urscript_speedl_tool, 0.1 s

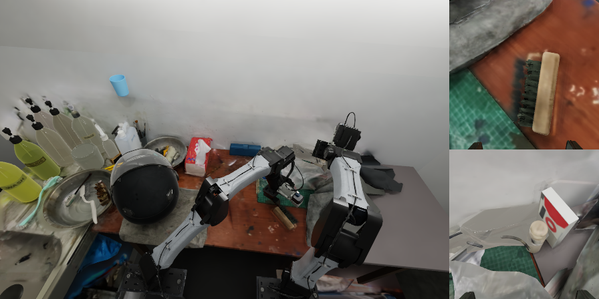R 441 591 548, 33 63 70, 91 -1 -41, 72. L 259 725 399, 44 86 -25, -75 20 -63, 62. Camera 837, 2 73 68, 100 -3 0

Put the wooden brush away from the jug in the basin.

speedl(in_tool([0.000, 0.000, 0.000, 0.00, 0.00, 0.00]), a=5) # right
rq_move(55) # right
speedl(in_tool([0.022, -0.011, 0.020, 0.03, 0.02, -0.01]), a=5) # left
rq_move(82) # left
